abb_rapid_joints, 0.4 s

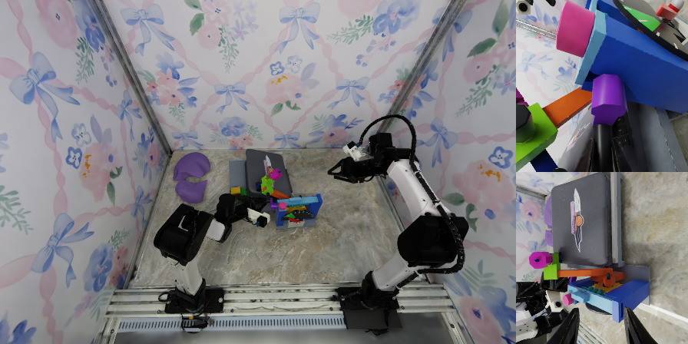R joints -3 96 92 -63 -41 10, 383 -214 251, 33 64 -69, 4 -74 -67, 43. L joints -23 103 30 59 36 78, 341 55 121, 49 -85 -19, -40 -3 -92, 15. Camera -116 85 900, 62 -1 -78, -1 -100 0
T_ROB_R: MoveAbsJ [-3.0,96.2,92.3,-62.5,-40.7,10.4], vmax, fine, tool0;
T_ROB_R: g_MoveTo 42.7;
T_ROB_L: MoveAbsJ [-22.9,102.8,29.8,59.2,36.3,77.7], vmax, fine, tool0;
T_ROB_L: g_MoveTo 15.5;

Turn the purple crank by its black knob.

T_ROB_R: g_MoveTo 43.1;
T_ROB_L: MoveAbsJ [-22.7,102.2,29.9,58.1,36.6,77.5], vmax, fine, tool0;
T_ROB_L: g_MoveTo 35.2;
